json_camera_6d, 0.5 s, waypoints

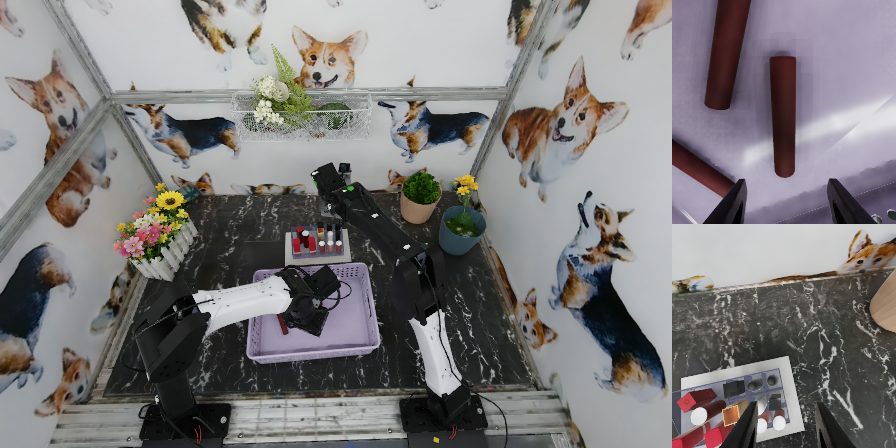R 21 -52 947, 7 -3 100, 99 8 -6, 40. L -75 271 866, 5 53 85, 93 28 -23, 57. Camera 889, 0 -64 -77
{"right": {"position": [0.021, -0.052, 0.947], "rotation": [0.078, -0.996, -0.037, 0.995, 0.080, -0.065], "gripper": 0.040}, "left": {"position": [-0.075, 0.271, 0.866], "rotation": [0.355, -0.801, 0.482, 0.934, 0.276, -0.228], "gripper": 0.057}}

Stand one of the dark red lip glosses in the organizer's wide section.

{"right": {"position": [0.021, -0.052, 0.947], "rotation": [0.078, -0.996, -0.038, 0.995, 0.080, -0.066], "gripper": 0.040}, "left": {"position": [-0.077, 0.286, 0.884], "rotation": [0.346, -0.800, 0.490, 0.937, 0.269, -0.224], "gripper": 0.056}}
